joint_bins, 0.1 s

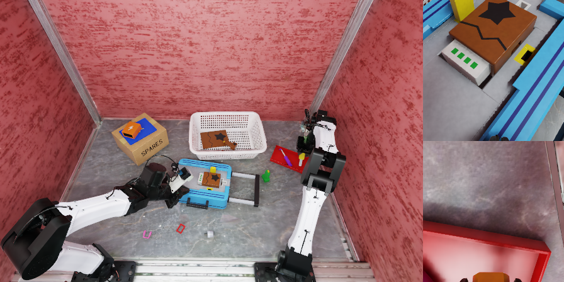R joints -21 145 133 -70 -2 -4, 491 -485 51, 15 -4 -99, -28 -96 0, 27. L joints -35 80 36 2 19 16, 265 45 103, 38 -67 -63, -87 -49 0, 0. Camera -135 -45 882, 64 -1 -77, 1 -100 1

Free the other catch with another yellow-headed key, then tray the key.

128 128 128 128 128 128 114 128 128 128 128 128 127 0
